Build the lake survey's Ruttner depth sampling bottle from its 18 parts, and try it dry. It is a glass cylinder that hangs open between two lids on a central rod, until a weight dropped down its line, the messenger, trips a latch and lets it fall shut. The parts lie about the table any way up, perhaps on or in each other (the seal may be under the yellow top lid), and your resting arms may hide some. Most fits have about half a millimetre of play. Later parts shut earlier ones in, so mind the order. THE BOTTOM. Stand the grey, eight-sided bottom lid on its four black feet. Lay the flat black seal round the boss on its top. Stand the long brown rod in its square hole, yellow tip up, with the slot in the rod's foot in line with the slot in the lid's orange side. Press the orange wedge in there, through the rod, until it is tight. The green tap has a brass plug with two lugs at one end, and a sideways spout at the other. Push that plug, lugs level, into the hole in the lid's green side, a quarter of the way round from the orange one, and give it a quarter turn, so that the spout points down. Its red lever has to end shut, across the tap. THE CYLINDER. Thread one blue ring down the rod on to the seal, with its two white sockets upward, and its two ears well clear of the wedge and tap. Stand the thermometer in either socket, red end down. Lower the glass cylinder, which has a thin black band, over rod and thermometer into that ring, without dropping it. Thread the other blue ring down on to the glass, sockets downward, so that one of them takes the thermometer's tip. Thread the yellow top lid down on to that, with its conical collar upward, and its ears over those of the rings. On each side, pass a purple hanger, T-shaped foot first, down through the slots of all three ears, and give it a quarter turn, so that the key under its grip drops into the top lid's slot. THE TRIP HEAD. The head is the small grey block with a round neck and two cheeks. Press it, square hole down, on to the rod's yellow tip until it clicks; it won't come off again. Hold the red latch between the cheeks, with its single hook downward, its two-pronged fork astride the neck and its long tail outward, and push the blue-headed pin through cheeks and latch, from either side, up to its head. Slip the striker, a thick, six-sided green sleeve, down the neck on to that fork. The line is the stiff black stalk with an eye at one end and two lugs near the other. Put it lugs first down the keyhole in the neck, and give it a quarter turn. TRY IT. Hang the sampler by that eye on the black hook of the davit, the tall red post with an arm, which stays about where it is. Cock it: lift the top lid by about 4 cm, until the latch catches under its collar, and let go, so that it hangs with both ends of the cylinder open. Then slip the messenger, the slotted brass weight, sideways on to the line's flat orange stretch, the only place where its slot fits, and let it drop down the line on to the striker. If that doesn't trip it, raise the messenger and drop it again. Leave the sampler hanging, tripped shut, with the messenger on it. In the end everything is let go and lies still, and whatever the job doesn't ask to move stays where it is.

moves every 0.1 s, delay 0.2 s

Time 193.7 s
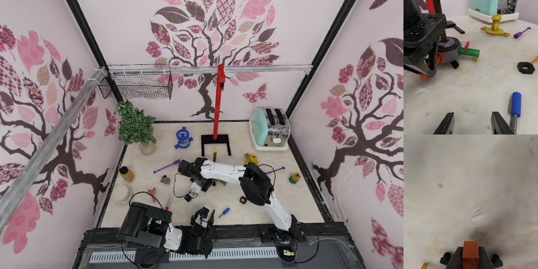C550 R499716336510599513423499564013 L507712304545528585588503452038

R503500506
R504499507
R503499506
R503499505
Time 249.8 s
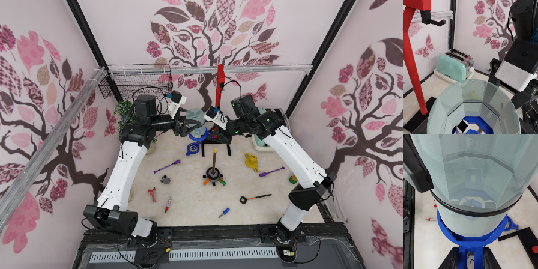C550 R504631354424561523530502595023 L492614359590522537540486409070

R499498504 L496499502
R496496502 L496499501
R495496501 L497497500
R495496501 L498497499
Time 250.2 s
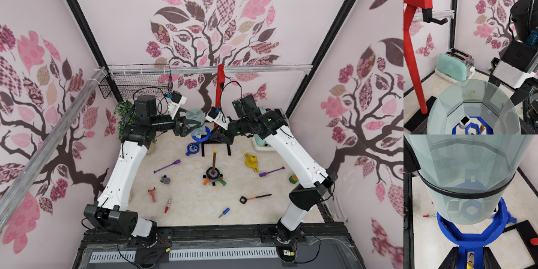C550 R507632355426563524533502594023 L492615360590522537541486410070

R495496501 L498497498
R495497501 L498498498
R495498501 L499499499
R495499501
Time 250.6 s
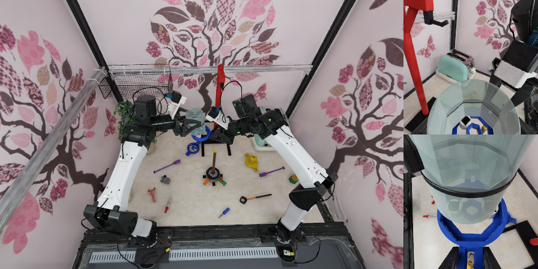C550 R507631355426563524533502594023 L492614360590522538541487410070

R496500501
R497500501
hold
hold
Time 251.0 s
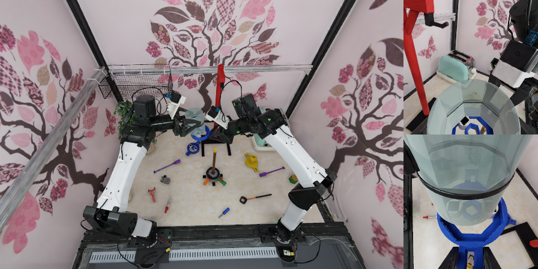C550 R506631356426562524532502595023 L491614360590521539542488410070

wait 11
L497496499
L493492498498501501490
L484487508500497501490
L478485518502494502490
R503504499 L471488534505486503490
R504505498 L466489546507481504490
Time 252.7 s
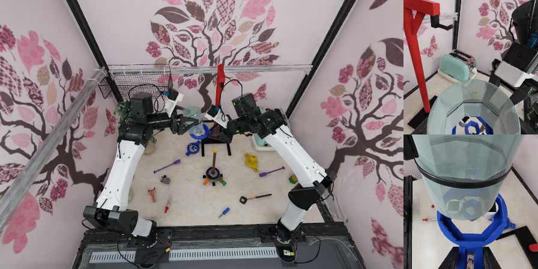C550 R505630356424560525531501595023 L488611361589523541544486411070

R503505498 L467498551507478504490
R503505497 L469503553507477504490
R503505498 L473510552508477503490
R503504499 L475514553510477503490
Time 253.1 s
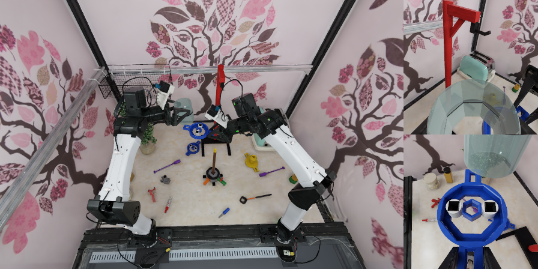C550 R505630356424560525531501595023 L479611373580525555559488420070

R502503499 L474529556509477503490
R501502499 L474538558509476504490
L474545558509476504490
L474545557511475504490
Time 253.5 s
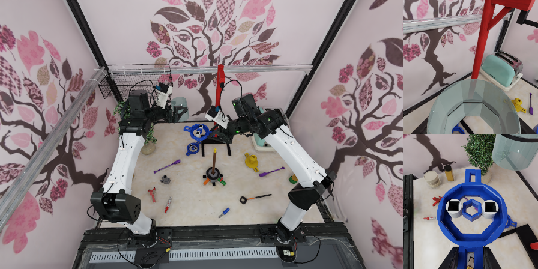C550 R506631356425561524531502595023 L472621386566528570574491434070

L475543555513475504490
L476540552515474504490
L479539547516475503490
L479540543516476503490
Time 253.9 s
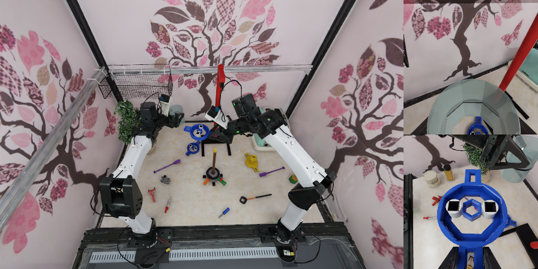C550 R506631356425562524532502595023 L465645401547533582588495452070

L478542539516477502490
L478542536516477501490
L479545528515478501490
L481547522513480500490
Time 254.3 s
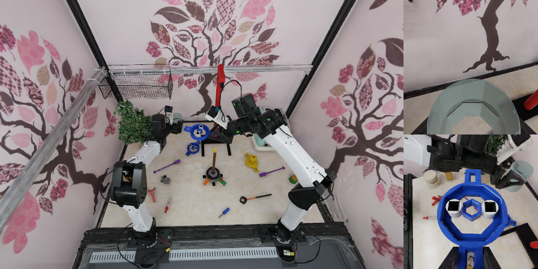C550 R506631356425562524532502595023 L460669412527533590596500471070

L485541514512484500490
L488534511511487500490
L491521507511490500490
L494512506511493500490
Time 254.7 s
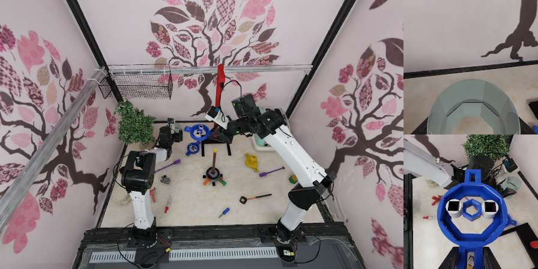C550 R506631356425562524532502595023 L454697416510535593599502488070

L496504505511494500490
L497501505510495500490
L498500504509496500490
L499500503508497500490
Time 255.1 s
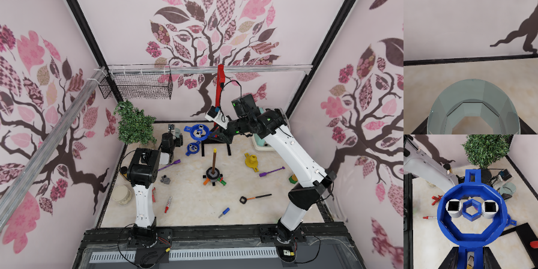C550 R506631356425562524532502595023 L453705417506534594600503492070

L499501502507497500490
L499501501506497500490
L500498501506498500490
L500494502506498500490
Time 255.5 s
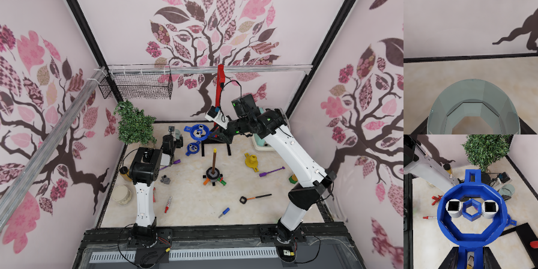C550 R506631356425562524532502595023 L453708417505533594600503494070

L500492502506498500490
L500492502506498500490
L500492502506498500490
L500492502506498500490
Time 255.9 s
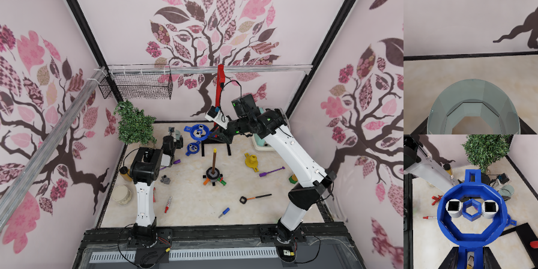C550 R506631356425562524532502595023 L453709417505533594600503494070

L500493502505498500490
L500494502504499500490
L499496501
L499498501
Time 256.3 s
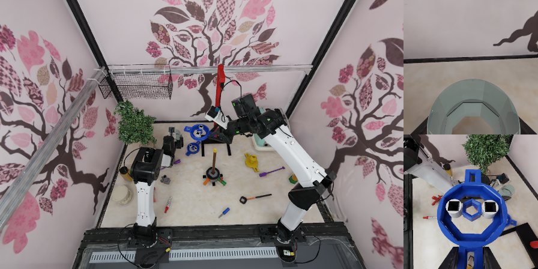C550 R506631356425562524532502595023 L453708417503530595600504495070

hold
hold
hold
hold
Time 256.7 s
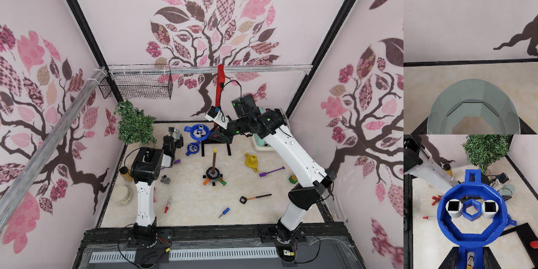C550 R506631356425562524532502595023 L453707418503527596600504496070

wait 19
L501500500
L502501500
L503503499
L504505499500500499490
L505505498
L506504498500501499490
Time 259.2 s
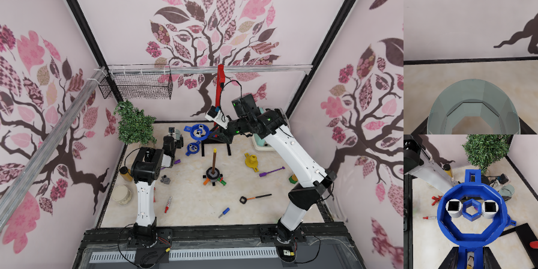C550 R506631356425562524532502595023 L453709417503529596600504496070

L505502498
L504502498
L504502498
L504501498
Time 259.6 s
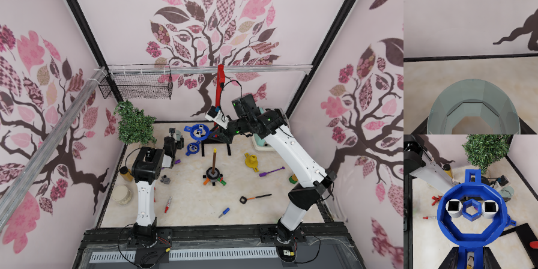C550 R506631356425562524532502595023 L453710417503530595600504495070

L504501498
L504501498
L503501498
L502501499
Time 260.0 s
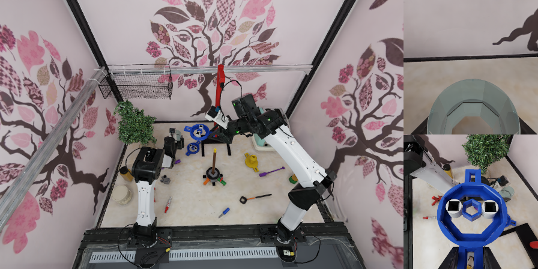C550 R506631356425562524532502595023 L454710417504529596600504495070

L500501499
hold
hold
hold
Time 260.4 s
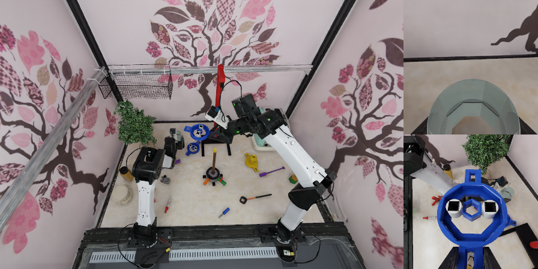C550 R506631356425562524532502595023 L454710417504529596600503495070

hold
R511512491502486497490 L500501500499500500519
R521524482503472494490 L500501500499500500519
R531530485502469495490 L500501500499500500517
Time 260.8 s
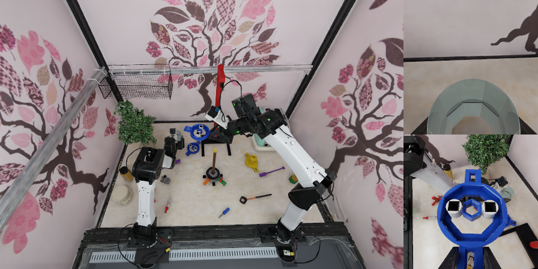C550 R506631355425562523530501595023 L454710417504529596600503495070

R537530491501472498490 L500502500
R531531494498477500490 L500502499
R524530494496481502490 L500502499
R515526492495485503490 L499496492
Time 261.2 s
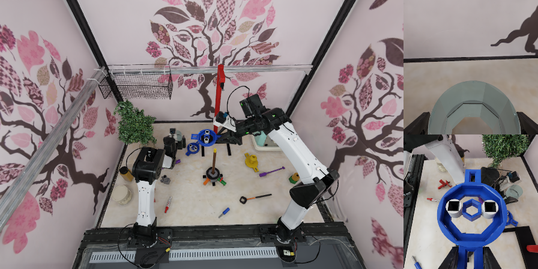C550 R516637355424564510509495599023 L454709417504528596600503495087

R510526492494489503490 L498490485499499500500
R507522493494492502490 L498485480
R506517493494494502490 L498477480
R505511494495496503490 L498474484
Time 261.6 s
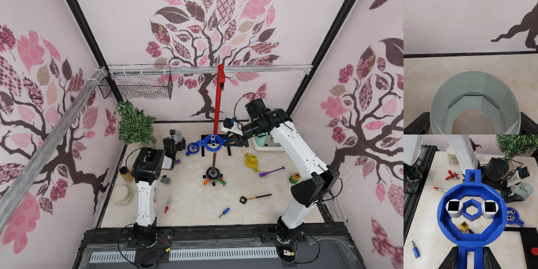C550 R522645355422563500497496600023 L454711414504531595600503495087

R505511494494497503490 L497479485
R504507494495498502490 L498486490
R503501494496498502490 L499490494
R502497495497498503490 L499493497
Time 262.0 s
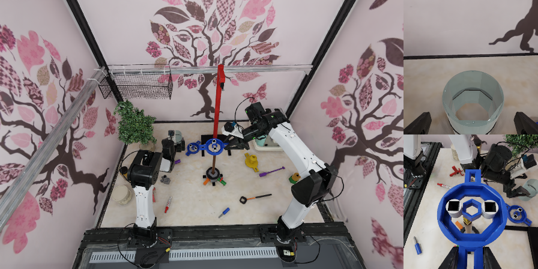C550 R523650355423563496494498600023 L454706409504529596600502495087

R501497494497499503490 L498493498
R502497494496499502490 L498493498
R502498494496499502490 L498493498
R502498495496499502490 L498493498
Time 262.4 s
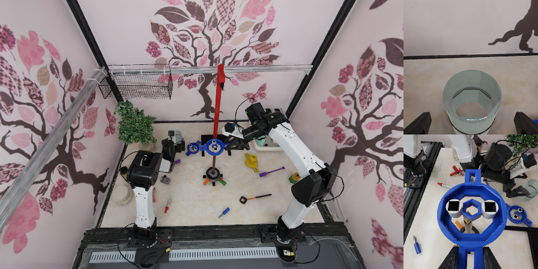C550 R523650355422563496493498600023 L454705408504529596600502495087

R501499496497499501490 L499496499
R500499497
hold
hold
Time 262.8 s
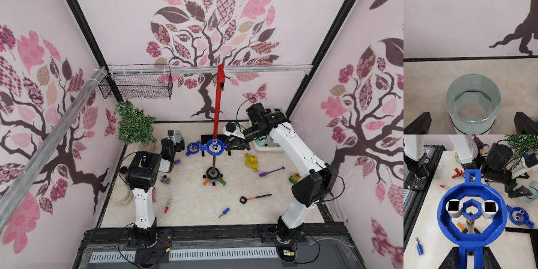C550 R524649354421561494492500600023 L454703408503528596600503496087

hold
hold
R499501502
R499502501
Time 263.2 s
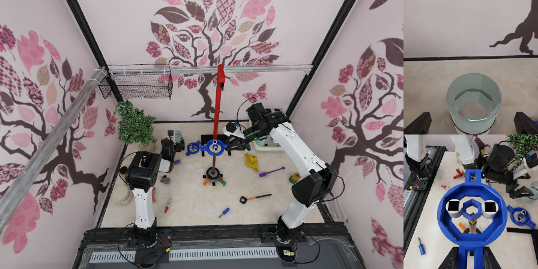C550 R524649353421561494492500600023 L454703408503529596600503496087

R499503501
R500503501
R500503501
R500503500
R500503500
R500503500
R500503500
R500503500
R500503500
R500503500
R500506500
R501508501
R501510501499501499490
R500508502
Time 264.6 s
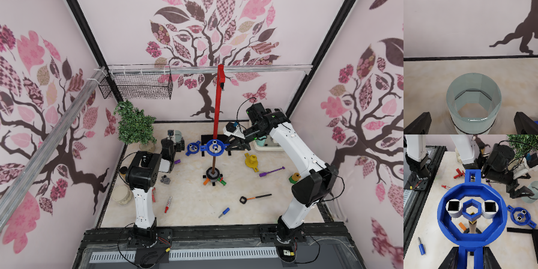C550 R524650353421561492492502600023 L454703408503529596600503496087

R500506503
R500502503
R500498503504501500490
R500496502504501500490
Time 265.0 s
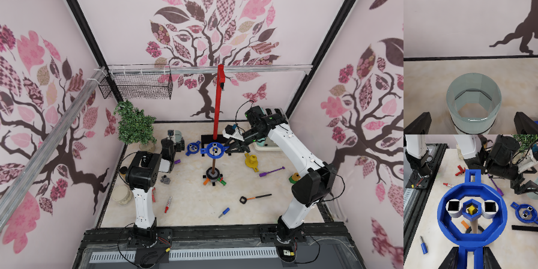C550 R524654353422562491492504600023 L454703408503529596600503496087

R500496502503501500490
R501496502503501500490
R501496501
R501496501
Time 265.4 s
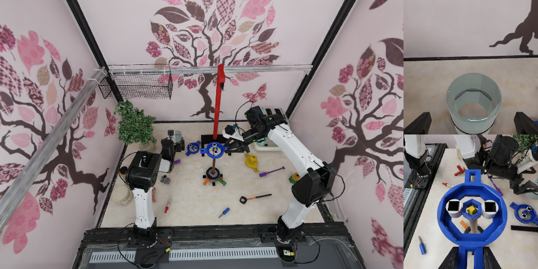C550 R524654353422562492492503600023 L454703408503529596600503496087

R501496500
R501496499
R501496499
R501497499
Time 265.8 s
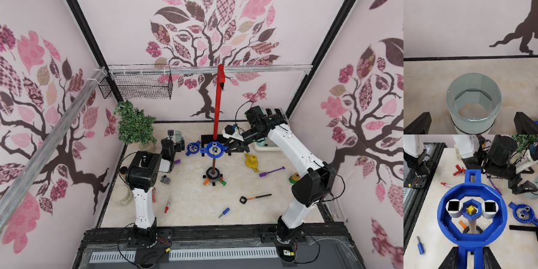C550 R524654354422562493493502600023 L454703408503529596600503496087

hold
hold
hold
R498510505503500501490
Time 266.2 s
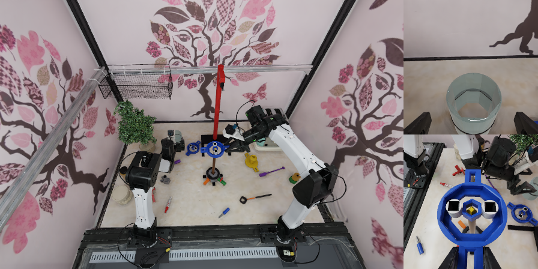C550 R524653353422562494493501600023 L454703408503529596600503496087

R495519509506499503490
R496532509506499503490
R496537509505499502490
R496538508505499502490
R496538508506499503490
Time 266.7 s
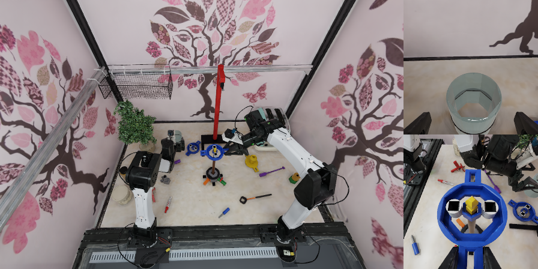C550 R524663354422562494493501600023 L454703408503529596600503496087

R497538508506500503490
R497538508507500503490
R496537508507499503490
R496537509506499503490
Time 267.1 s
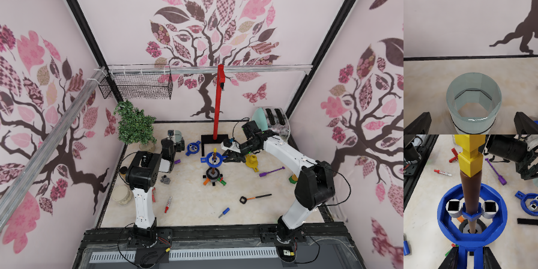C550 R524677353422562494493501600023 L454703408503529596600503496087

R496540509505499502490
R496545509504499502490
R497549506501499501490
R498548504500500500490
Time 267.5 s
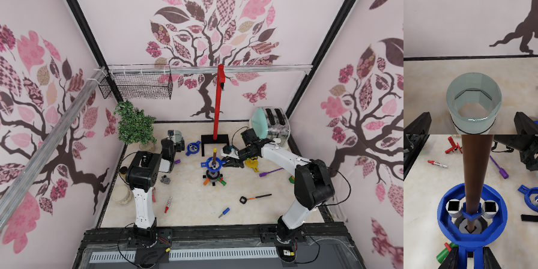C550 R524688354421561496493498600023 L454703408503529596600503496087

R499539502499499500490
R499532500498499499490
R499521501
R499514500
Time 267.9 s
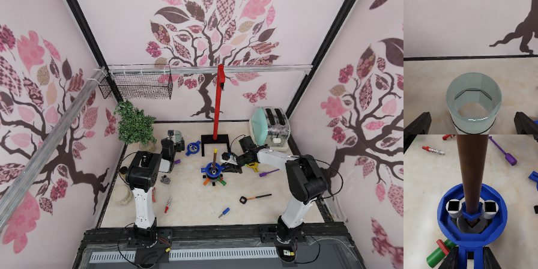C550 R524701353421561495493499600023 L454703408503529596600503496087

R500510500
R500510500
R500510499
R500510499
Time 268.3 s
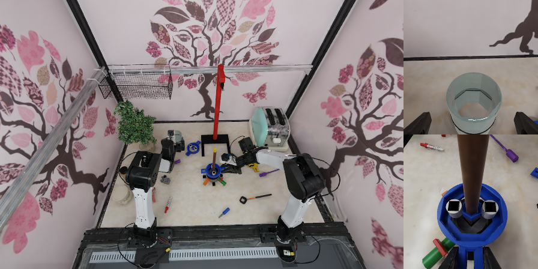C550 R524703354421561495493500600023 L454703408503529596600503496087

R500509499
R500505500
R500502500
hold
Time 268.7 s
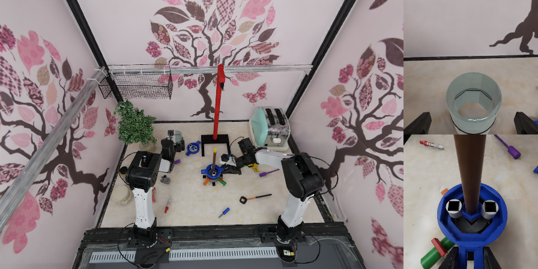C550 R524706353422562494493501600023 L454703408503529596600503496087

hold
hold
R500503500
R500505500500501501490
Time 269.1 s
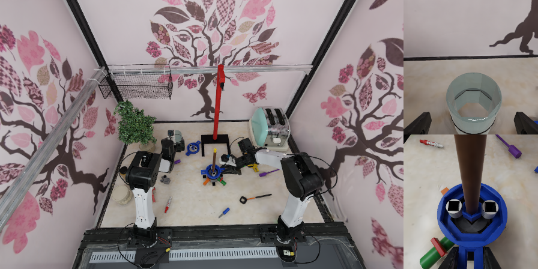C550 R524706353422562494492501600023 L454703408503529596600503496087

R499507500
R500508499
R499508500
R500507500
R499504500
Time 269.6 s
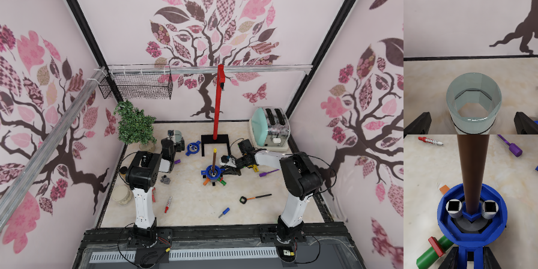C550 R524708353421562494492500600023 L454703408503529596600503496087

hold
hold
R500502499
R500502499
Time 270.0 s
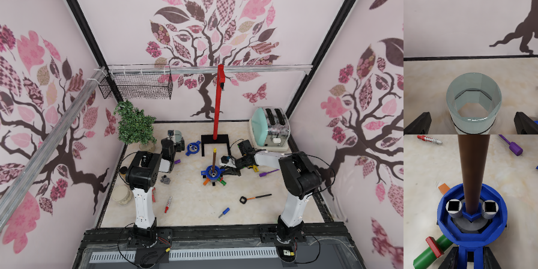C550 R524709354421561494492499600023 L454703408503529596600503496087

R500502499
hold
hold
R500501500500500500514 L501512480483502502500
R500501500500500500513 L502524460466503504500
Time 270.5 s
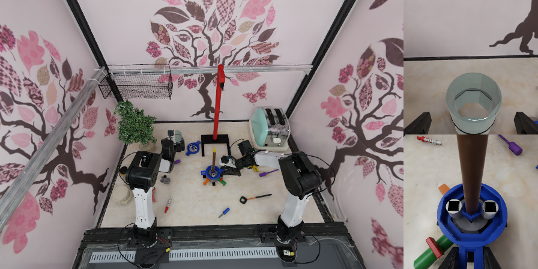C550 R524709353421561494493500600023 L454703408503529596600503496087

R500501500500500500511 L503514441459504505500
L504498432460504504500
L503495420460504504460
L501500411458504505460
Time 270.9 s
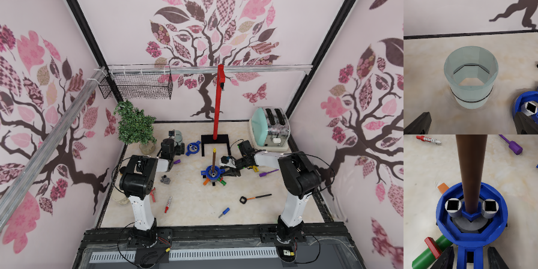C550 R524710354421561495493500600035 L454705398504551586600504493087

R505494497499499499500 L500502403456504505460
R509490495498499499500 L499500398456504506480
R512485496 L496499394456504506490
R513479499 L494499391455504506500
